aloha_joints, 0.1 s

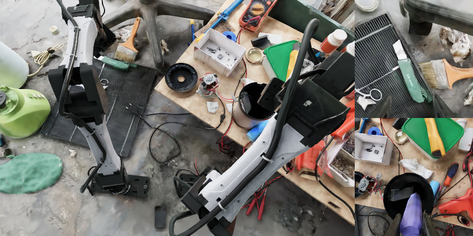R joints -38 71 101 -91 -14 -11, 199 -279 331, 52 -14 -84, -43 -90 -11, 27. L joints 14 123 111 -61 -3 -39, 481 243 115, 29 12 -95, 74 -66 14, 52. Camera -43 -43 842, 33 0 -94, 3 -100 1
[0.246, 2.154, 1.937, -1.056, -0.056, -0.685, 0.57, -0.670, 1.247, 1.764, -1.583, -0.242, -0.198, 0.29]

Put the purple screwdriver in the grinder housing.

[0.228, 2.329, 2.150, -1.215, -0.102, -0.884, 0.56, -0.676, 1.331, 1.728, -1.602, -0.256, -0.221, 0.18]
